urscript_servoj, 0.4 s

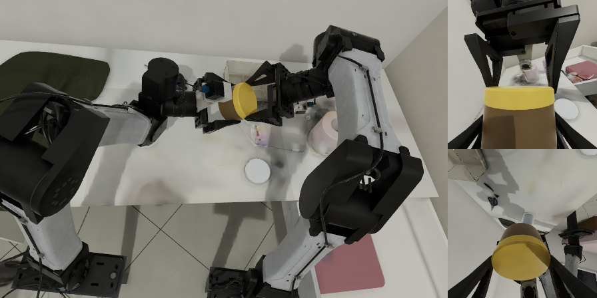R joints -5 111 105 -82 -44 74, 379 -117 219, 9 69 -72, -97 -11 -23, 81. L joints -21 107 52 46 53 28, 384 -85 188, 28 -95 -10, -91 -23 -35, 81. Camera -5 -5 699, 46 -12 -88, 10 -98 18
servoj([-0.0880, 1.9324, 1.8388, -1.4381, -0.7597, 1.2909]) # right
rq_move(36) # right
servoj([-0.3589, 1.8644, 0.9008, 0.7958, 0.9201, 0.4917]) # left
rq_move(37) # left

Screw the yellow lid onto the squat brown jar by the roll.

servoj([-0.0893, 1.9318, 1.8446, -1.4208, -0.7691, 1.5815]) # right
rq_move(144) # right
servoj([-0.3572, 1.8649, 0.9160, 0.7925, 0.9173, 0.5167]) # left
rq_move(45) # left
